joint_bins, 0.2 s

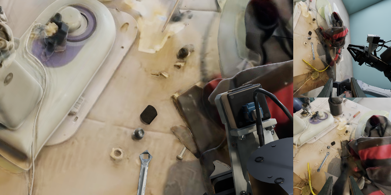R joints 44 72 51 -25 2 2, 262 -65 171, 53 46 -71, 66 -75 1, 28. L joints -65 18 29 -32 -18 -76, 139 136 227, 66 -67 -34, -3 -47 88, 30. Camera 62 -56 808, 34 14 -93, 39 -92 0

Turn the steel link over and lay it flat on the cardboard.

done
